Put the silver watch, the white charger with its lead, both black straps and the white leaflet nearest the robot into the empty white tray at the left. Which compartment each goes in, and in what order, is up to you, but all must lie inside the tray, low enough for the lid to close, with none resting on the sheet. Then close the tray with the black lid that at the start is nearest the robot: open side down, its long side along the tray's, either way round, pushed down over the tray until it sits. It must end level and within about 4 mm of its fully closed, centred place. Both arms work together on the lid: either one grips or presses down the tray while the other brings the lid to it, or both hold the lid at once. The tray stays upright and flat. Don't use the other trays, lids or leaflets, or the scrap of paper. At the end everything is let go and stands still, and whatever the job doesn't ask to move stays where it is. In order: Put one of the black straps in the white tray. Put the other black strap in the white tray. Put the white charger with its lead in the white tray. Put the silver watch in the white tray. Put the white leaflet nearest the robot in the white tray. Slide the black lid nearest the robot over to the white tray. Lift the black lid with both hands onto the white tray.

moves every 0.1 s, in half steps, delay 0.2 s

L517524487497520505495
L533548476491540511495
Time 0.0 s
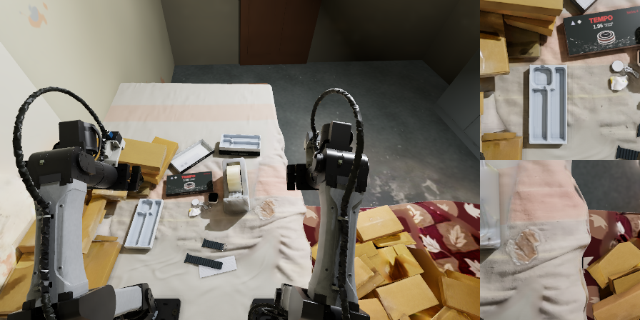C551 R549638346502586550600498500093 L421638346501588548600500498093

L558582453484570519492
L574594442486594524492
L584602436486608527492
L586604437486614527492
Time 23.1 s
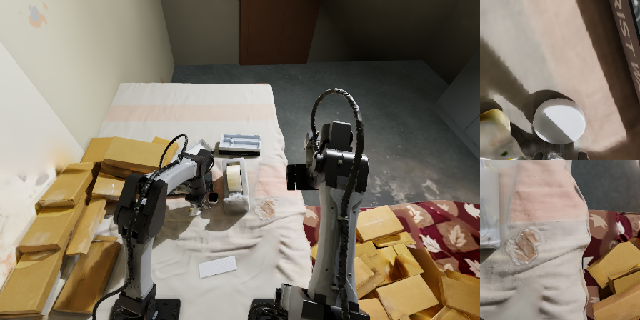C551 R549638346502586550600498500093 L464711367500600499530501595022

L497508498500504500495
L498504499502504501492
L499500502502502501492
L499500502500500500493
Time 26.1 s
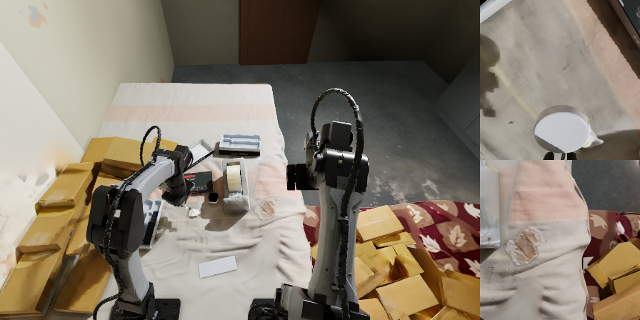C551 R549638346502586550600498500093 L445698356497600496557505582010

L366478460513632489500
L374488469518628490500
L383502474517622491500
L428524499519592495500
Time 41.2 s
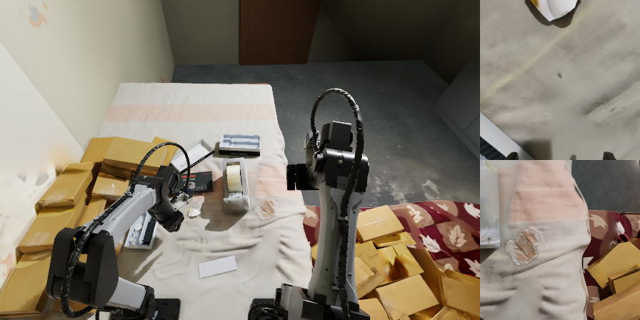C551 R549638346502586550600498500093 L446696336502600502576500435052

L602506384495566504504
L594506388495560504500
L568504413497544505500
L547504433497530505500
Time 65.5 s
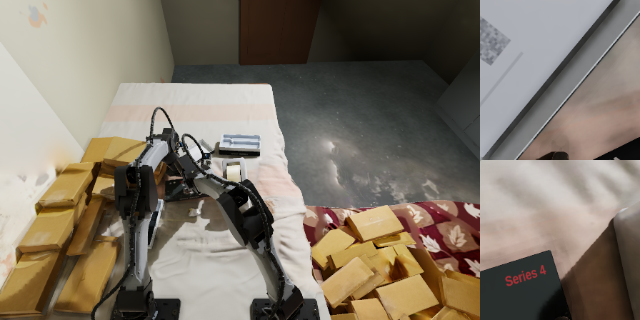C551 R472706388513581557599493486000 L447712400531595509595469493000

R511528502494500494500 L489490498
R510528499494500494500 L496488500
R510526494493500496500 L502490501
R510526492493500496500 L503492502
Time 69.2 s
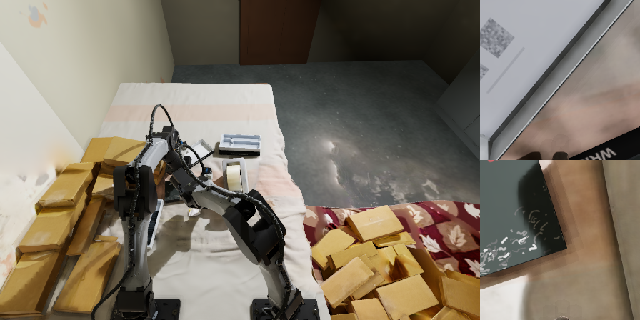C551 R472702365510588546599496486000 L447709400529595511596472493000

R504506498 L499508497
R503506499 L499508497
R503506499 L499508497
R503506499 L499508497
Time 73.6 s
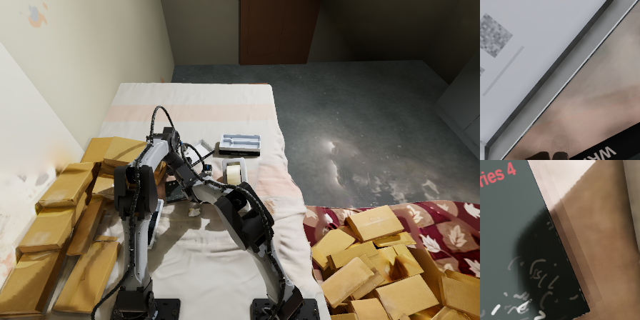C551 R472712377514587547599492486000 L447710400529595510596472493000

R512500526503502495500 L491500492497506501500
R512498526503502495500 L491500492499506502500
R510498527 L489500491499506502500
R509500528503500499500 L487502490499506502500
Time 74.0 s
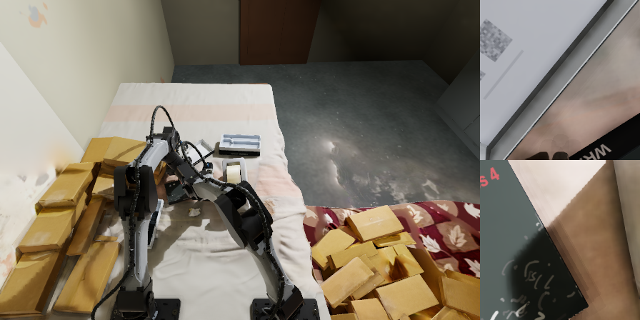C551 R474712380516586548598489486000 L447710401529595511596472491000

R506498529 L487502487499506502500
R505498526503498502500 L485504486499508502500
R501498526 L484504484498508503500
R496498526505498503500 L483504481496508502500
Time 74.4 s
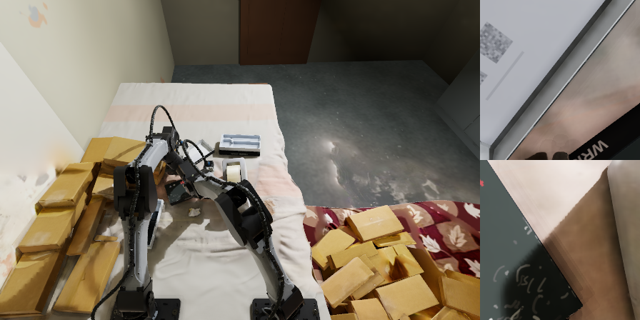C551 R475712382517586548598488486000 L447710401529595511596473489000

R494498526504498505500 L482504480496506502500
R493498528506498506500 L479502476496506502500
R490498529506498506500 L480502474496506502500
R488498528506498506500 L480500472498508503500
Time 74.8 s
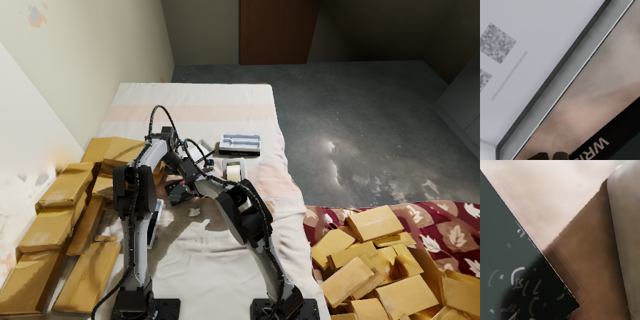C551 R475712383517585549598488487000 L445710401529595511595473486000

R485498526505496508500 L481494473498508503500
R484498523505498508500 L487488476500508504500
R486498520503498507500 L487488478498506503500
R487498518503498507500 L489488479
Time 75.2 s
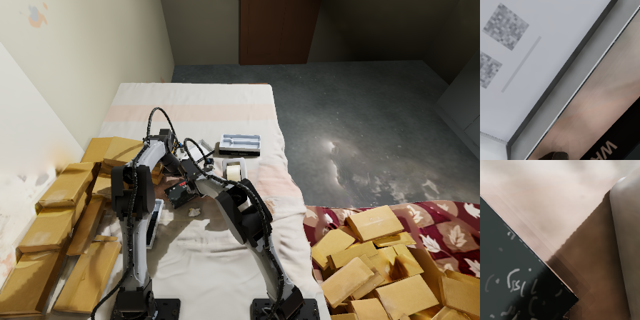C551 R475712385517584551599488487000 L444712399529595510595473485000

R488498516502498508500 L489488479
R489498514502498508500 L491488480
R489498514502498508500 L491488480
R488498512501500505500 L491488483
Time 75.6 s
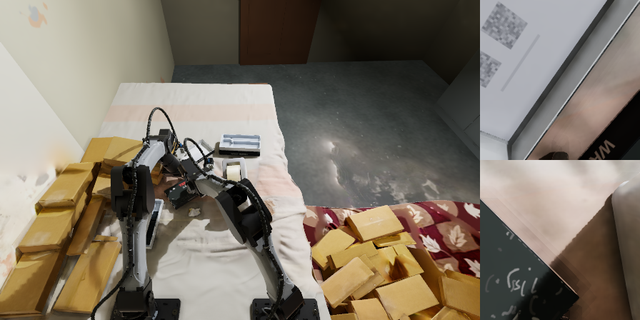C551 R475712386516584551599488488000 L443712399529595510595473483000

R490498508 L493490489
R492498502 L495488497
L498490503
L500492504
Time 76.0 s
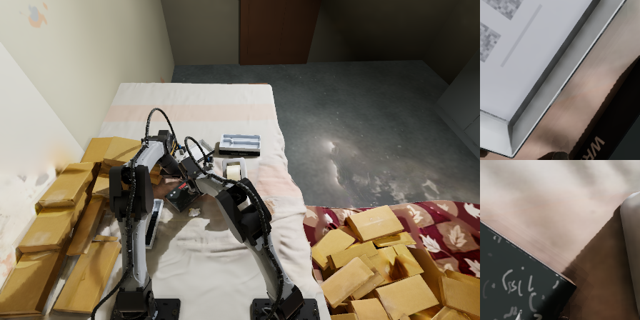C551 R473712388514584552599491488000 L442712396528596507595474483000

L499494506
L499496506
L499498506
L499500506
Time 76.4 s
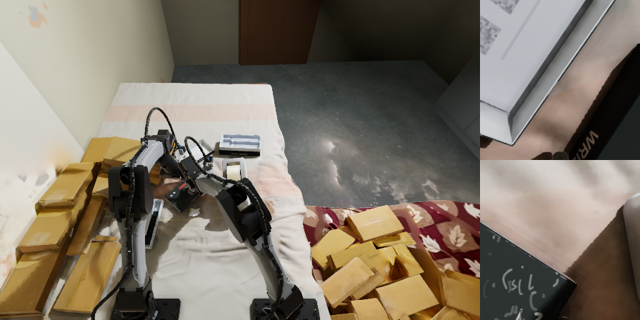C551 R473712388514584552599491488000 L442710396528596507595474483000

L499500506
L500500504
hold
R498502503501498503500 L496500500503502502500
R496506507501496505500 L491500495504504505500
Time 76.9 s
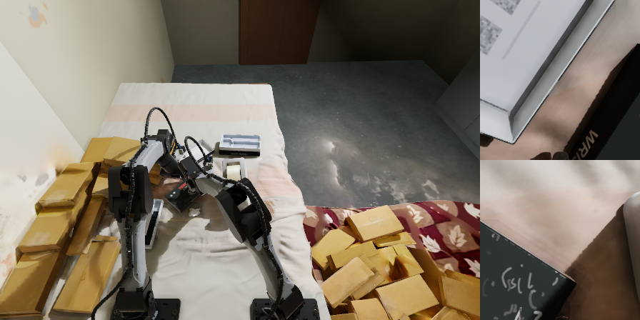C551 R473712388514584552599491488000 L442710396528596507595474483000

R489506507502494508500 L488500493505508508500
R485508510503492511500 L485498494507508509500
R483508509503492511500 L484500493507510509500
R484508507501492510500 L482502487507510509500
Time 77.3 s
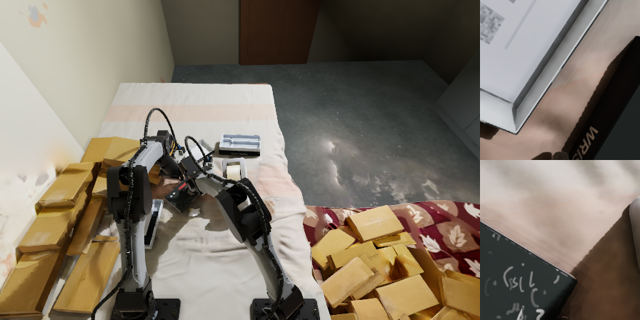C551 R472712388511585552599494489000 L441710395525596508595476481000

R483506506500492512500 L480502486505510508500
R481504505501490510500 L480502486505510508500
R479502504503490511500 L481502489508510507500
R479502504503490511500 L479502488508510507500
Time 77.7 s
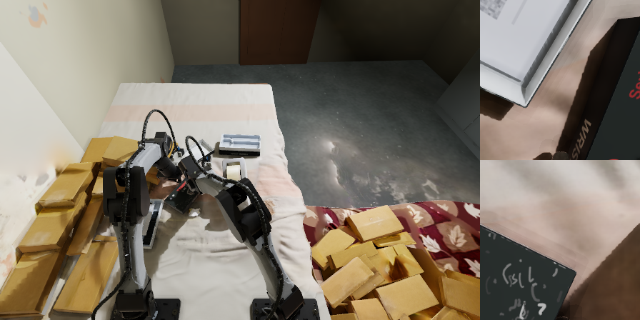C551 R469712389505585553600499492000 L438710392522597509595481475000

R485502502502492508500 L485502494506506506500
R490502501501494505500 L492500502505504503500
R496502500 L496502507
L497502505
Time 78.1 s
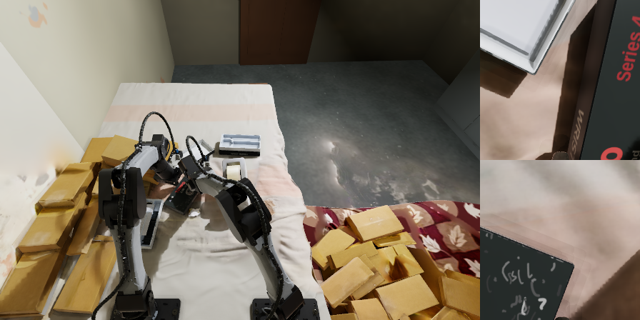C551 R467712389501585553600503494000 L436710389520598510595484472000

L498502503
L498502503
hold
R502502497
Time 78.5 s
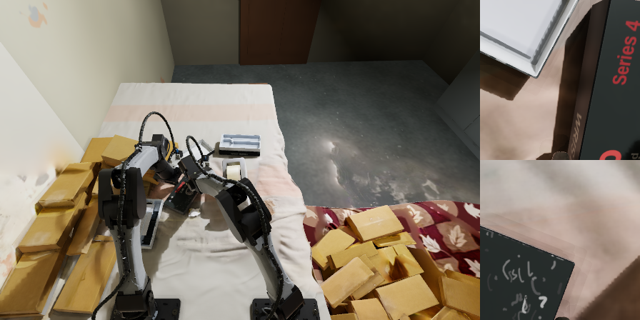C551 R466712390499585553600504495000 L436710390519597511594485471000

R503504495
R504504493
R504502493
R504502493
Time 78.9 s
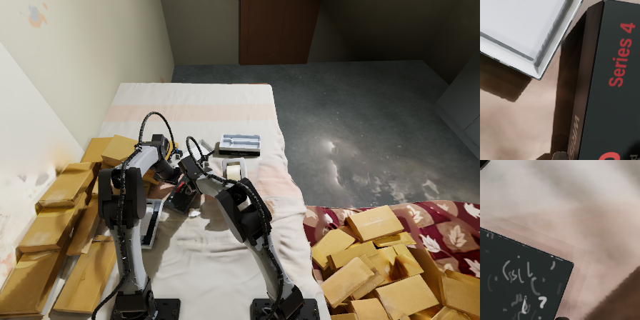C551 R466712390498584555600505496000 L436710390519597511594485471000

R504502493
R510476492
R516450489
R522426476496498502506 L500484500501506503500
R522404471499498506506 L497466501502510504500
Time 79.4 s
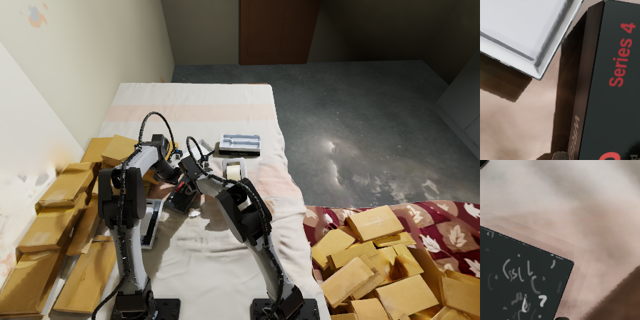C551 R466712389498584553600504496000 L436710390519597511594485471000

R517402433498490520510 L497446501502516504500
R510412397496484530509 L497428505504518505500
R506430364492478537513 L510426511505522508514
R493434363494476545508 L524434510504526509509
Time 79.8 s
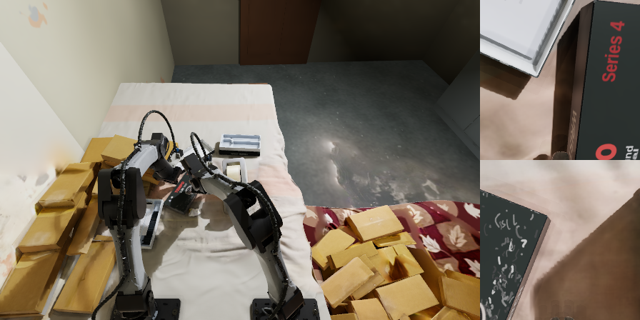C551 R471704379495588547600506499007 L436708391519598511593486466000

R482436370495474551512 L559460514503532511525
R473436370495474551508 L591482519502538513520
R467440399497478545508 L616504525500542512533
R466446424498482538500 L619524527495542513522
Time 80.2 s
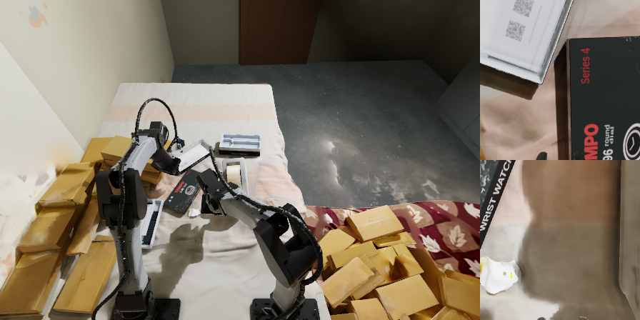C551 R478698353476590536597523507023 L438696395516597516589492455023

R469458465501490529500 L593538520492532514524
R474472489505496519500 L572540512490526513514
R473474507506498513500 L535534500489514510507
R476474513509500512500 L512528495490508508500
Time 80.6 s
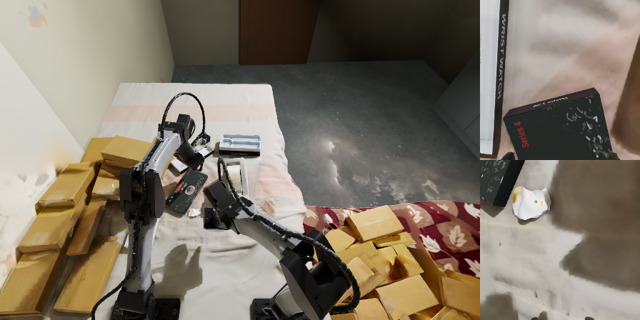C551 R477694339461588529592537514029 L458694401515597517577499437060

R476472516510500511500 L503528490490504506500
R478472517510502511500 L503530490491502504500
R481474517509502508500 L504528493491502504500
R485478514508502507500 L506528494492502502500
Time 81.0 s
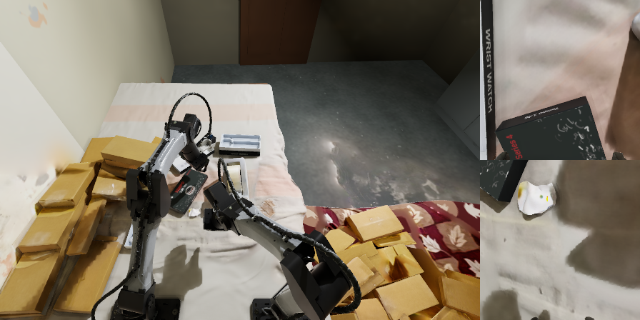C551 R476694339459587528591539514029 L461695401514598516575501433063

R490480513507500504500 L506526494492502502500
R494482510505500503500 L506520494495500501500
R496488507 L504508498
R501496503
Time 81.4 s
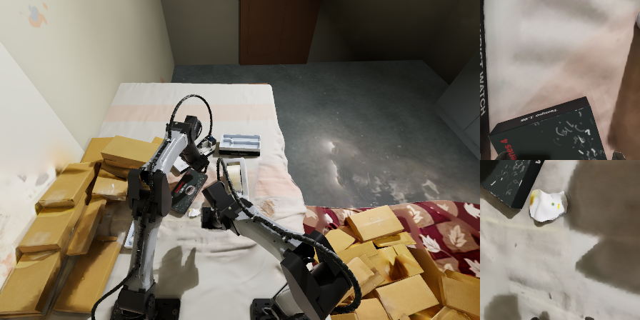C551 R474692340457585530590541515029 L460698401513598513574499433063

hold
hold
hold
L502496501
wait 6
L514504515
L528512528
L529522529
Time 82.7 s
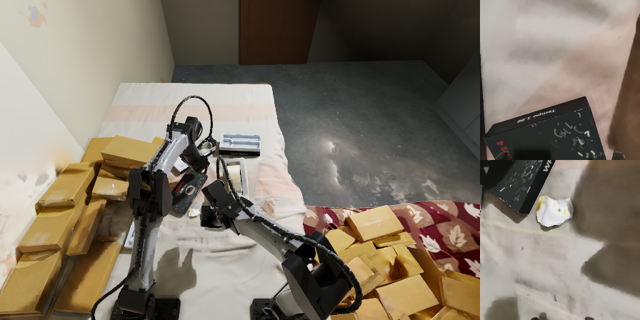C551 R474691341456584531590542515029 L460698401512598513575499434063

L521540512496500500500
L504550493490500501500
L498548492492500502500
L496554495495498501500
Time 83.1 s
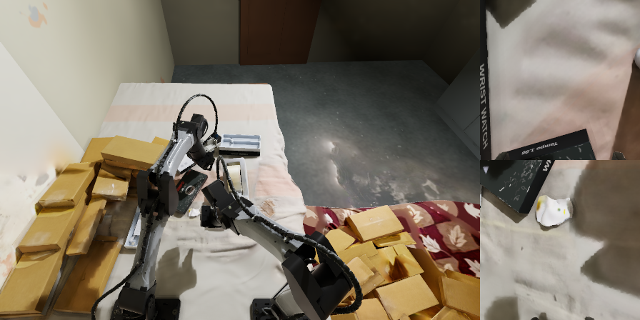C551 R474691340456584531590542515029 L466699406514598516574501433063

L497556498
L497550501
L499536506
L496518507
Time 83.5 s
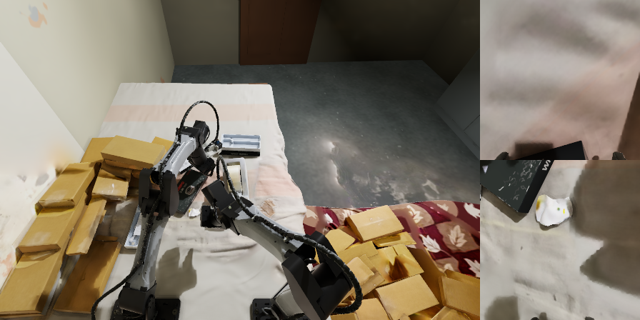C551 R474691340456584531590541515029 L466707404512599511574498433063

L493506503
L491494499
L488492497
L479492492500496500500
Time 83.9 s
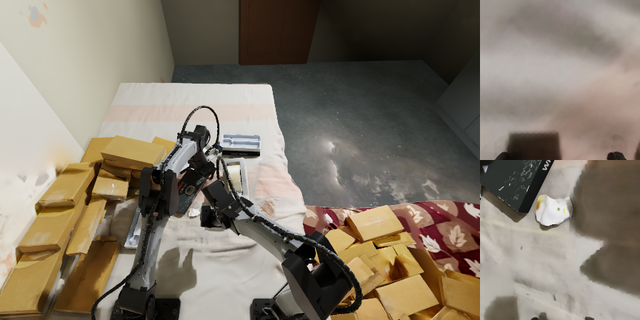C551 R474691340456584531590541515029 L466712404512599512574499433063

L469492489499490502500
L460492485495486504500
L453492481492482505500
L449492484492480505500
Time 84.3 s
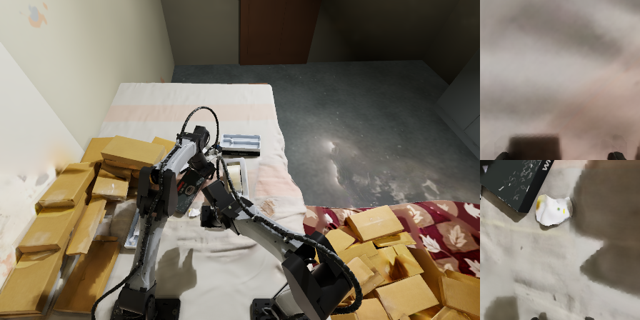C551 R474691340456584531590541515029 L465712403513598513575499434063

L448492478492480505500
L450492475492478505500
L453492474491478507500
L455492478492478505500
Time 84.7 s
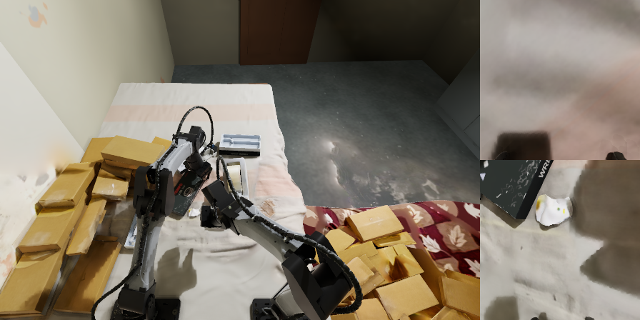C551 R474691340456584531590541515029 L460712402510599513580499441063

L457492479492480505500
L454492475492478505500
L454492475491478507500
L453492474490478506500
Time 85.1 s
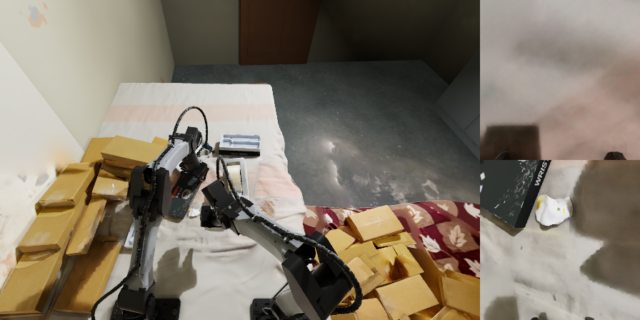C551 R474691340456584531590541515029 L457712401508599512585499447063

L454492475491478504500
L454492472491478504500
L455492471491478504500
L461492475491464504500
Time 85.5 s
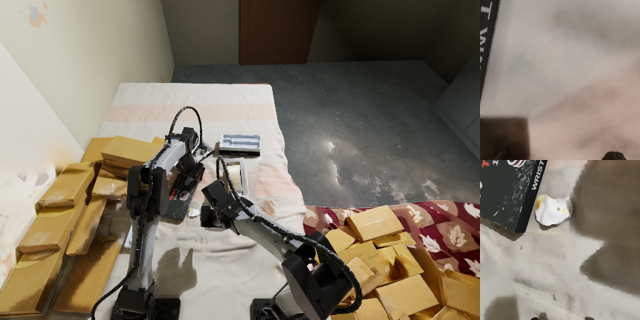C551 R474691340456584531590541515029 L452712400506599510589499455063

L469492482491448504500
L472492484489432503500
L473492486489424503500
L470494487489438503495
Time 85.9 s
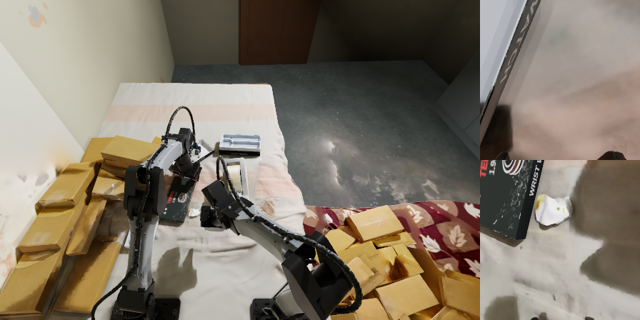C551 R474691340456584531590541515029 L449712398503600509597499474063

L465500484489456503495
L461508475489478503492
L461512468486492503492
L468512460486500503492
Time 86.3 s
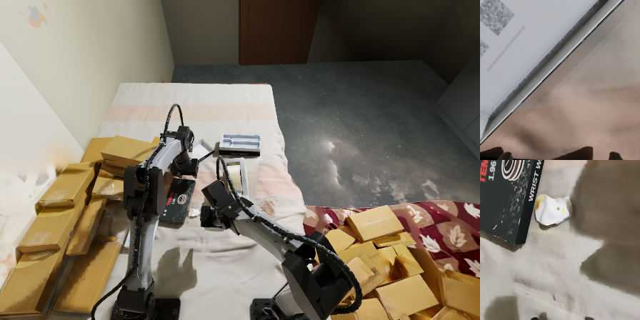C551 R474691340456584531590541515029 L447710398502600508600498498057

L474504457486506503492
L481496465489506503492
L485492475492506502492
L485492477495504501493
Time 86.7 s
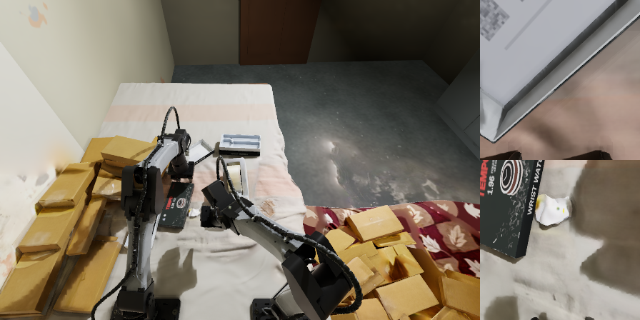C551 R474691340456584531590541515029 L444712395501600503600499499045

L486492480495504501500
L488492481495502501500
L487492483
L489492484
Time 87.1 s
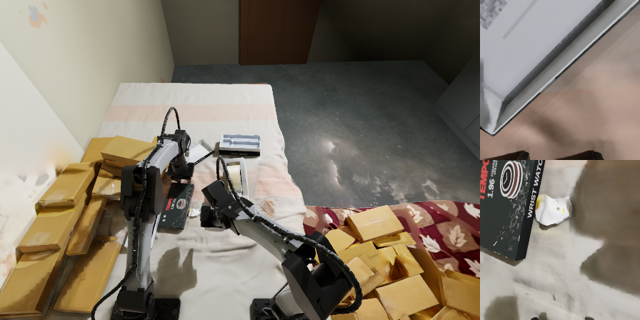C551 R474691340456584531590541515029 L444712394501600503600499498039

L491492488
L495492492
L500492500
L501492503
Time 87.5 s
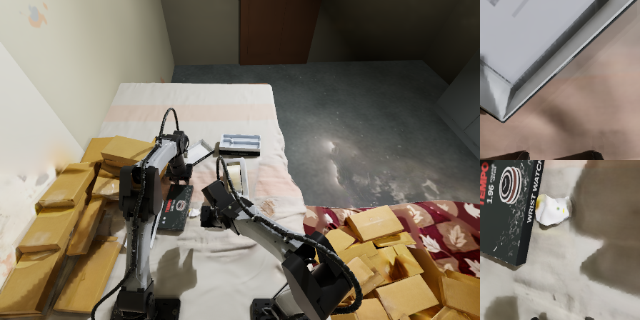C551 R474691340456584531590541515029 L442712392500600500600500497039

L501494505
L501496505
L501496505
L501496505
L501496505
L501496505
L501498505
L501498505
L501498505
L501498505
L502498485497502501500
L503498464491504499500
L501500443486504501500
